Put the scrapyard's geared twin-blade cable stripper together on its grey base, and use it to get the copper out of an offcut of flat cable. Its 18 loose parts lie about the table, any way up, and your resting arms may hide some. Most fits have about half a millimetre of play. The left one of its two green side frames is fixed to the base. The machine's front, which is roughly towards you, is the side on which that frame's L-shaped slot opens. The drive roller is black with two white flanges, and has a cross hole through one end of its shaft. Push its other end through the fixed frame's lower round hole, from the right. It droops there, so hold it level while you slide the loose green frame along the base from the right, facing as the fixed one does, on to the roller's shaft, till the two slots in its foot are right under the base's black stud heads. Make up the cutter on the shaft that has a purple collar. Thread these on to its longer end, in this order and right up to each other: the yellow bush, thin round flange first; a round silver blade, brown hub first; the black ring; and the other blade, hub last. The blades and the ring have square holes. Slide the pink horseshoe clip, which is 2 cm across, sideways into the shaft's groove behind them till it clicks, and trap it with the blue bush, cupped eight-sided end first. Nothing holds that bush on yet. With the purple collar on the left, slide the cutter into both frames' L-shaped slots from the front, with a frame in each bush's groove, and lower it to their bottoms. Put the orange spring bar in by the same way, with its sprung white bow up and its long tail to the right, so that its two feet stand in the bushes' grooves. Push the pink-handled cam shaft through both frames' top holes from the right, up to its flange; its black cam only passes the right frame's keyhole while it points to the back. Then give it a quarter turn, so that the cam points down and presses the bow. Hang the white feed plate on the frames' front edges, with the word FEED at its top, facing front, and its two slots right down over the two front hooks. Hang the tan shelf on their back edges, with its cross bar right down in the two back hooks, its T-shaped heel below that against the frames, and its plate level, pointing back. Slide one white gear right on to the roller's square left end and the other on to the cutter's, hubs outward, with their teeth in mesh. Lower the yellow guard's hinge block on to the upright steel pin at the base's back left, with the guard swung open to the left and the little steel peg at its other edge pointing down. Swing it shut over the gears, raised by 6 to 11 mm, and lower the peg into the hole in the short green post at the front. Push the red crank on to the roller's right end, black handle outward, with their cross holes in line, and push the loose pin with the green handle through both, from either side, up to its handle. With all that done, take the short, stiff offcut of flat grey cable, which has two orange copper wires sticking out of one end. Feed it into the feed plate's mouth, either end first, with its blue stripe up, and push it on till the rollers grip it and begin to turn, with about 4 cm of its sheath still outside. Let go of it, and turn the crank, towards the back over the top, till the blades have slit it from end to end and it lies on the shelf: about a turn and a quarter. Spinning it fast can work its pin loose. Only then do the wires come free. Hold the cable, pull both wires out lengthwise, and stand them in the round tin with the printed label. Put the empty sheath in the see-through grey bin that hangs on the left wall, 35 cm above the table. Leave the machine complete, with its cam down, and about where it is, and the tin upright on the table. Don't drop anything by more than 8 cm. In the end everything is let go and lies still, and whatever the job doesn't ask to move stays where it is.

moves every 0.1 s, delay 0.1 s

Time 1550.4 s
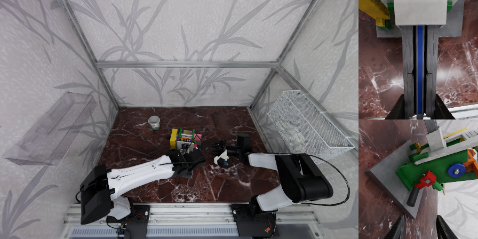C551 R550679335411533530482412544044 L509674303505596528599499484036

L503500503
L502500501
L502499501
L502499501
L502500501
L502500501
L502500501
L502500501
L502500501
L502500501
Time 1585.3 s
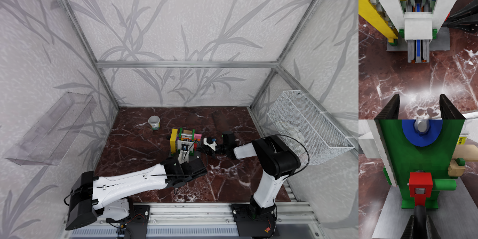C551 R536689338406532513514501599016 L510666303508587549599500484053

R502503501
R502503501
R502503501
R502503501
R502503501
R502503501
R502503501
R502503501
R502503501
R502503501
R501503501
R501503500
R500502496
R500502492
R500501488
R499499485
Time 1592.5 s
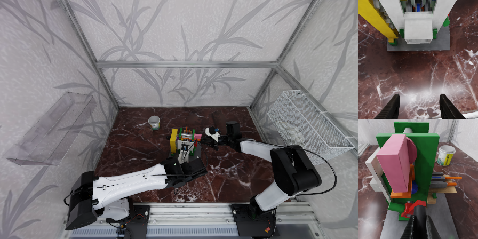C551 R537671344407534516517500598016 L509666303508587549599500484053

R501511506498498500490
R501512505498498501490
R500513504498498501490
R500513503
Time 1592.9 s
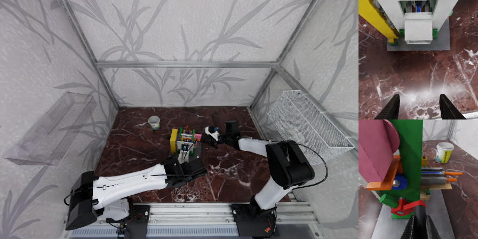C551 R538674347407534516518501598016 L509666303508587549599500484053

R500513502
R499514500
R499515500
R499515498
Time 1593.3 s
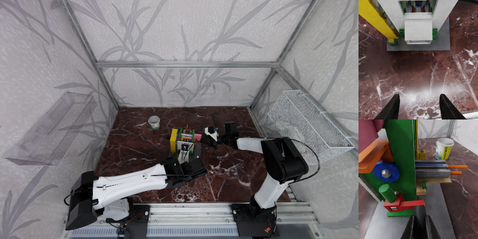C551 R538679348407534515517502599016 L509666303508587549599500484053

R499516497
R499516495
R499519493
R499520491
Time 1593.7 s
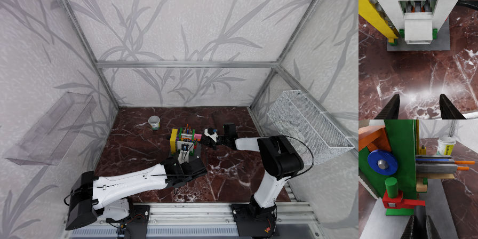C551 R537682348406532514515501599016 L509666303508587549599500484053

R499521489
R498520486
R497520484
R496519481497500498490
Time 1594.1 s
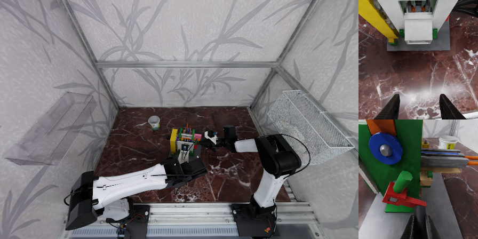C551 R538685346406531515516498599016 L509666303508587549599500484053

R497519480496500498490
R496517477495500498490
R496515475494500499490
R496512474494499499490
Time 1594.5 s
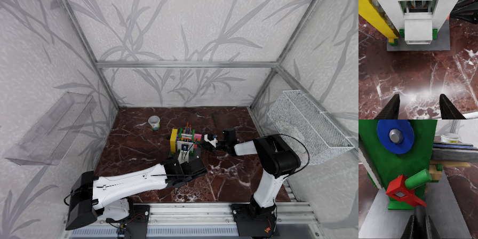C551 R537688342407532516516498599016 L509666303508587549599500484053

R496508475495500499490
R496504477496500499490
R496501478496500499490
R497500481496500499490
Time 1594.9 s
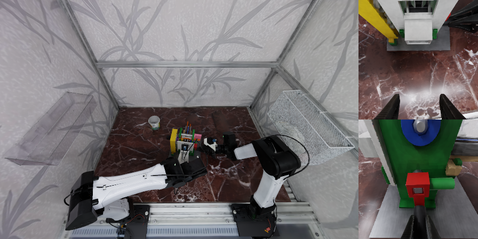C551 R536689338407532516516499599016 L509666303508587549599500484053

R497497481496500499490
R496495479497500499490
R497495481497499499490
R498496486
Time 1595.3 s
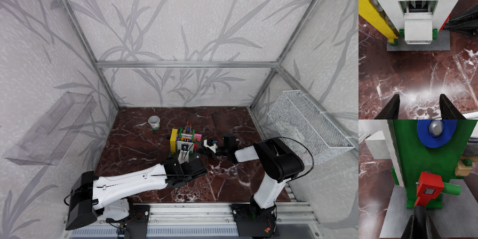C551 R536688334407533516516500599016 L509666303508587549599500484053

R498498490
R498498491
R498498491
R498498491
R498498491
R498498491
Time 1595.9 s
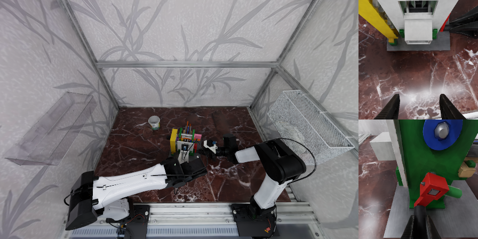C551 R536688334407533515516500599016 L509666303508587549599500484053

R498499492
R498500494
R499501496
R499501497
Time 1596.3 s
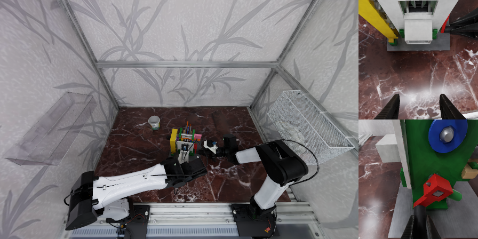C551 R536687333407534515516501599016 L509666303508587549599500484053

R499501497
R499501497
R499501497
R499501497
R499501497
R499501497
R499501498
R499501498
R499501498
R499501498
R499501498
R499501498
R499501498
R499502498
R500502499
R500502499
R500502499
R500502499
R500502499
R500502499
R500499496
R499495493
R499492491
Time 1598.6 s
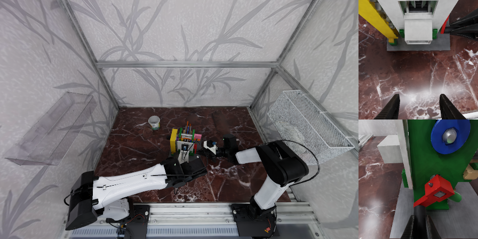C551 R535687332407533514516501599016 L509666303508587549599500484053

R499490491
R500490494
R500490495
R501489497
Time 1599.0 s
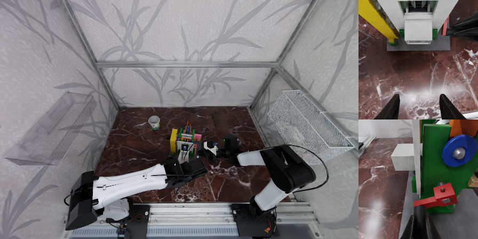C551 R535683329407533514515500599016 L509666303508587549599500484053

R501488498
R501492500
R501496501
hold
